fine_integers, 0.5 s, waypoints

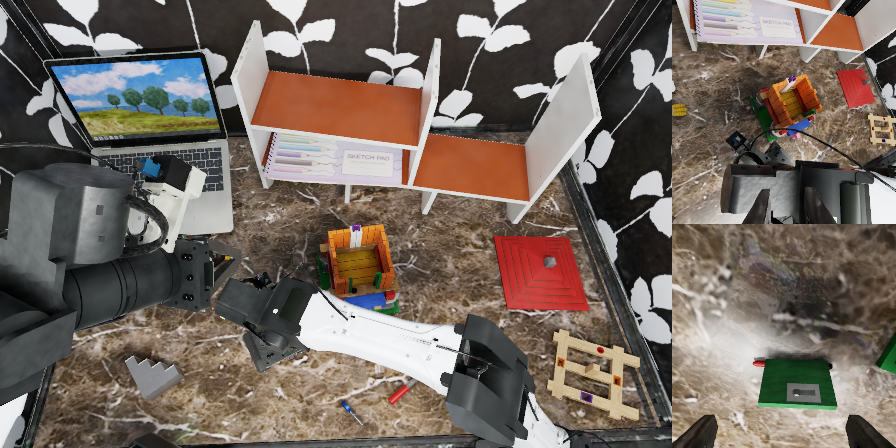R 203 118 71, 11 10 -99, 44 -90 -4, 84. L 225 159 388, 51 -49 -71, -31 -87 37, 23. Camera 22 40 818, 49 -2 -87, -3 -100 1
20262,11817,7056,-29845,-6950,-1983,8359,22491,15917,38788,25251,-2596,8256,2290

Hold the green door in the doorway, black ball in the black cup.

20454,11005,5575,-30286,-6877,-1841,8446,22491,15914,38762,25166,-2676,8269,2334
